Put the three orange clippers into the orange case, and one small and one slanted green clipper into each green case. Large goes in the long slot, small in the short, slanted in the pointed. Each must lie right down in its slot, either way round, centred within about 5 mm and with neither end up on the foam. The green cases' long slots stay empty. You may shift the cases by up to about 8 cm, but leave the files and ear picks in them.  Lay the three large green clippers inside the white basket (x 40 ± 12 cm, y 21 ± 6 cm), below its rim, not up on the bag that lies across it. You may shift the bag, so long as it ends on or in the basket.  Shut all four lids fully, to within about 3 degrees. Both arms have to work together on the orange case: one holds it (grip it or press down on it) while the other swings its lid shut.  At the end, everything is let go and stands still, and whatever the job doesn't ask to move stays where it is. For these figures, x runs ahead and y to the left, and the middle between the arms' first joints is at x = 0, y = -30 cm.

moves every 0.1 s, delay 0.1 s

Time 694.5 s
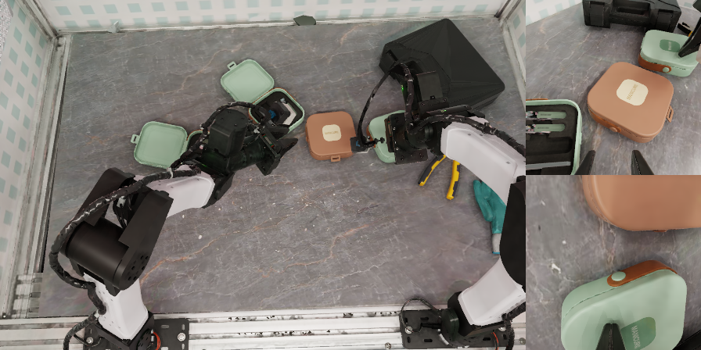C568 R564713352491594532485467593000 L509703352574544551558497419027

R500511490495500500500 L478500525489472502500
R500511490495499500500 L478498525490471502500
R500511490495499500500 L478496525491471502500
R500511490495500500500 L477495524491471502500
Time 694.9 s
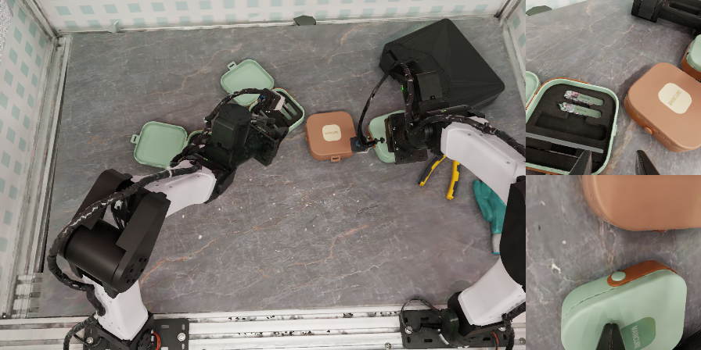C568 R564713352491594532485467593000 L503704359556552565579491439034

R500511490495500500500 L476497523491471502500
R500505490495500500500 L475499522490471502500
R500500490495499500500 L475503521490471502500
R499486490495499500500 L474507521489471503500
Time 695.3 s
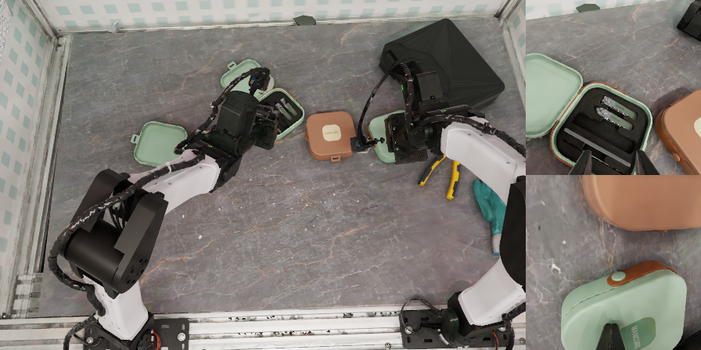C568 R564713352491594532485467593000 L498700366537557573592488462034

R499473491495500501500 L473513520488471504500
R491470497494499506500 L472518518486471505500
R482468506495498512500 L471519516486470505500
R470475515495498518500 L471518514486471505500
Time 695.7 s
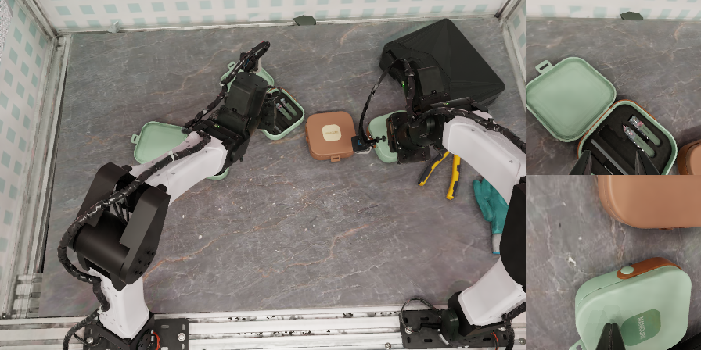C568 R564709350490596526485473595000 L493698373518562576598486488034

R461486517492498521500 L472518512487473505500
R462494513491498520500 L474518507488477505500
R459493514491498520500 L473519506489478505500
R455489516492498521500 L472518506489478505500
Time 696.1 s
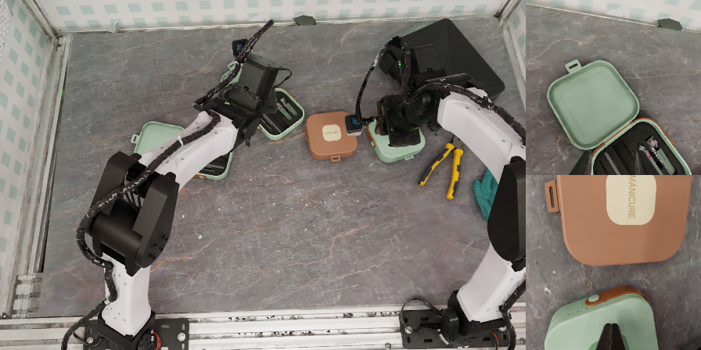C568 R555708356475595519487477596000 L489698378502568573599486511034

R455486518493499521500 L473516508490479505500
R452487518493498522500 L472516508489478506500
R449487516491498522500 L471516507489478506500
R451487515492497521500 L472517505489479506500
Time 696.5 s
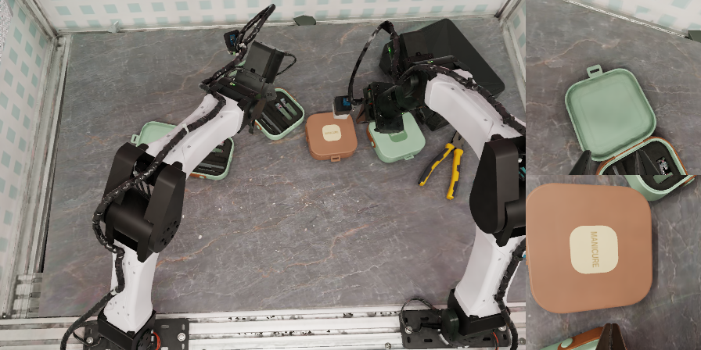C568 R545708363459590513490482598000 L486698383489572568595488528034

R450486515491497522500 L470520503488479506500
R450486514491497523500 L470522502488478507500
R452485514491498522500 L472523501488479507500
R453487512491498522500 L473527497488480507500
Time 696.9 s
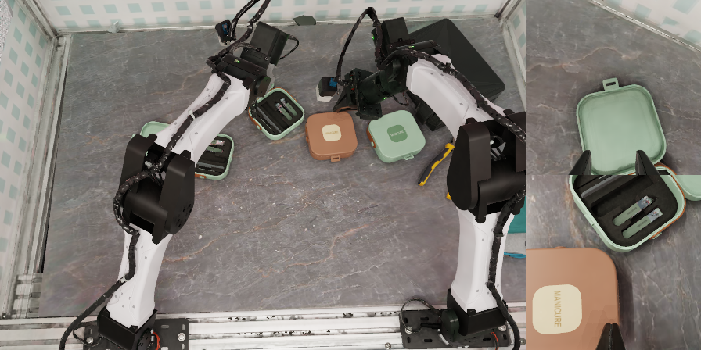C568 R535708370445583507491486599000 L483698387480576562590489543034

R455487510490498521500 L475529493488483507500
R459487509491497519500 L476528491489485508500
R464487506492497517500 L478525491490487508500
R470490501493498515500 L481522491492490507500
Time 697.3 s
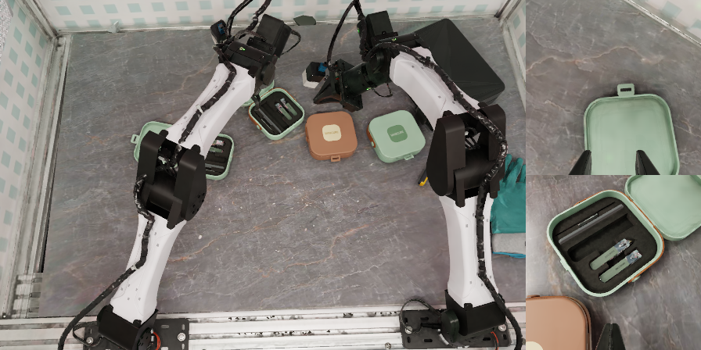C568 R523709377431572500492492599000 L480702389470579553582493557034

R475491499493498514500 L482519491494493507500
R477492500494498513500 L483517491494495507500
R479492502496498512500 L484516493495496507500
R480491501497498511500 L484516493495496506500
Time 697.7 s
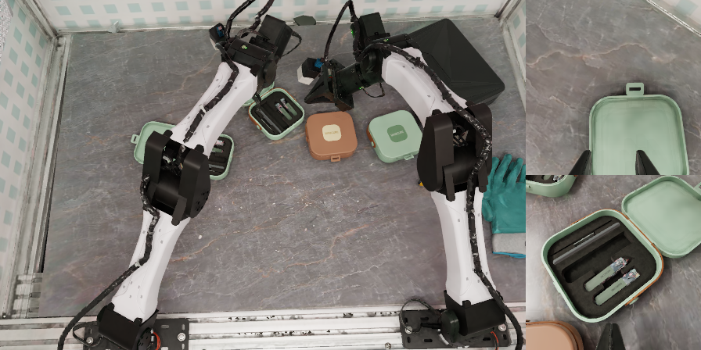C568 R518711378425566496492498600000 L479704389468580550579494561034

R481489501498498510500 L485516494496496506500
R482490502499498509500 L485516494496496506500
R484491502500498508500 L486515495496496506500
R486491500500498506500 L487512496497497506500
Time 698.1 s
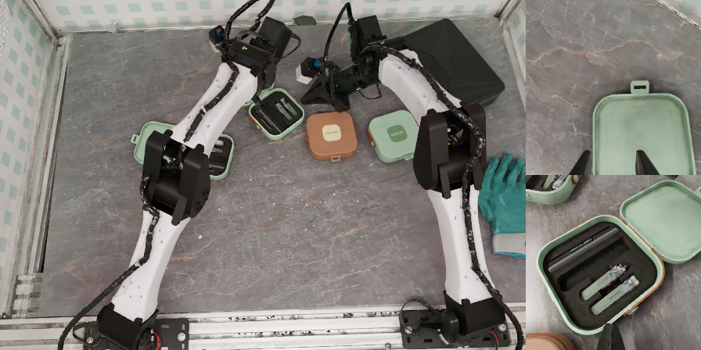C568 R517712378422562494492500600000 L479705388467581549579495561034

R487489500500498506500 L487511496497497506500
R487488499500498505500 L488512496496497505500
R488488499500498505500 L490512495496498504500
R488488499500498505500 L494510496497499503500
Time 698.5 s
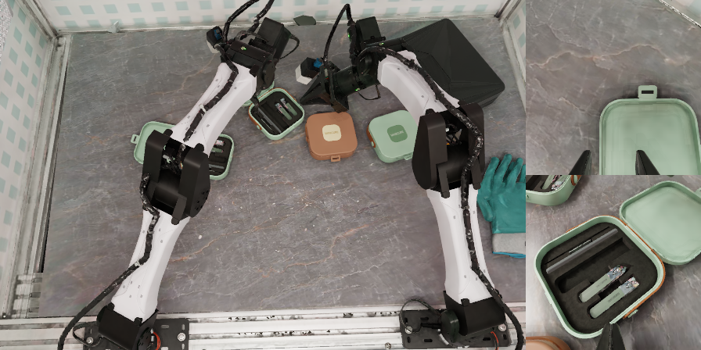C568 R516713378421561493492500600000 L477707388463580547578499563034

R488488499500498505500 L498502498
R490490499500498504500 L501498499
R493494498 L502498499
R498498498 L502499499
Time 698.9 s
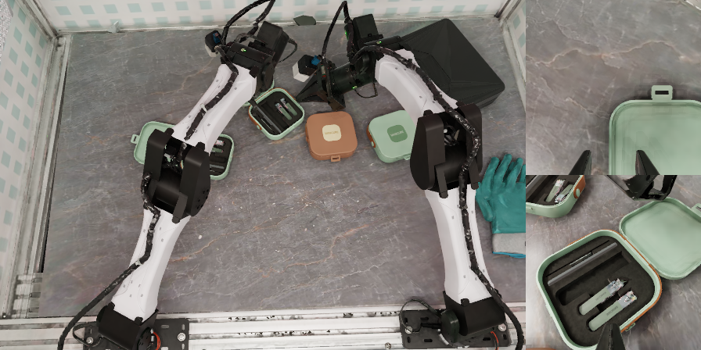C568 R514710378419558493491499600000 L475709387461580545577501564034

R501501498 L502498499
R502501499 L502498500
R502502499 L502497500
R502502500 L502497500
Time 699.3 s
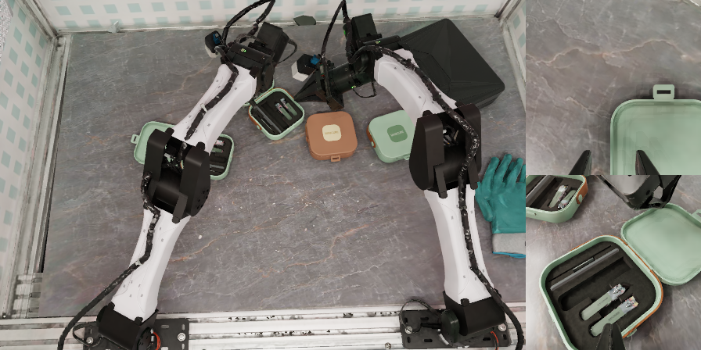C568 R513710378418557492490500599000 L475709387461580545577502564034

L502497500
L501497501
L501497501
L501497501
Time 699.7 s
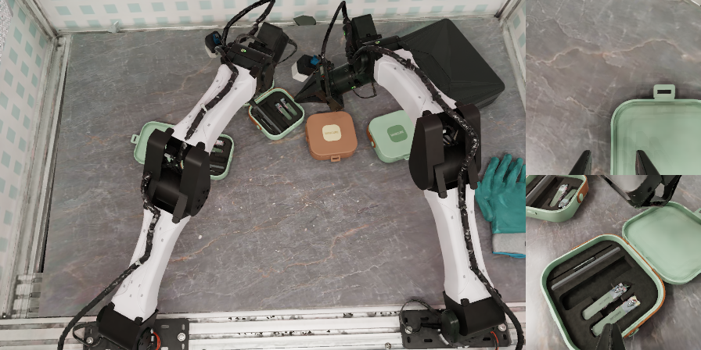C568 R513710378418557491490500599000 L475709387461580545577502564034

L501497501
R500502500 L501504501
R500505500 L501511500501499499500
R500510499 L501516500
R501515498 L501514502
R501516498 L502507505503498498500
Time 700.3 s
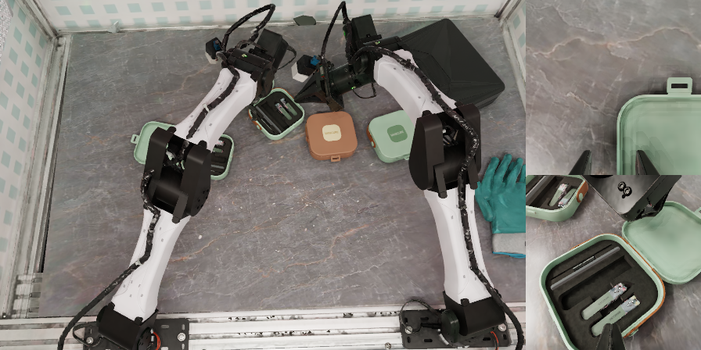C568 R513711378418557491490500599000 L474714386460581543577504564034

R500513499 L503504506504498498500
R500510500 L503504505503498498500
R500511500 L502508504503499499500
R501511499501500499500 L501511503
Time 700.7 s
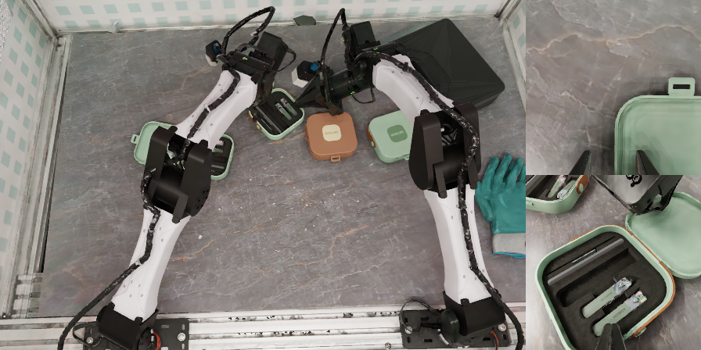C568 R513714377418556491490501599000 L475715386460581544576502565034

R502512499501501497500 L500511502
R502514499500501496500 L501505503
R503517498500501496500 L501505501
R504516498500501495500 L501505500
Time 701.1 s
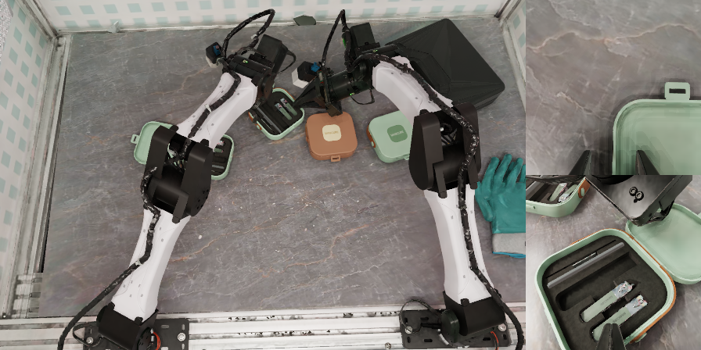C568 R512714377416554491489500599000 L475717387460580545576501565034

R504516498500501495500 L500505500
R504516499500501494500 L501505499
R504516498500501494500 L501505499
R504516499500502494500 L501505498
